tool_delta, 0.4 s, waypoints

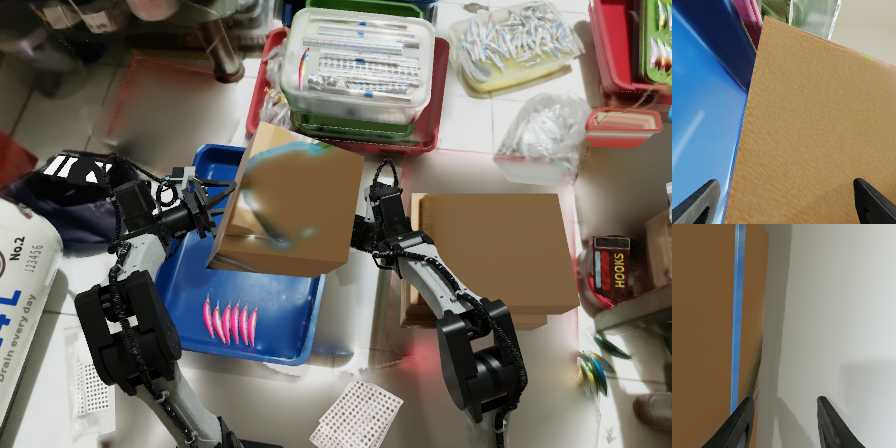R 25 924 382, -52 75 42, 81 58 -4, 45. L -211 824 412, 86 15 49, 12 -99 11, 94. Camera 950, 0 92 40, 100 0 0

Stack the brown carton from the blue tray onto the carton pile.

R508472496509506494503 L494514503501499491501
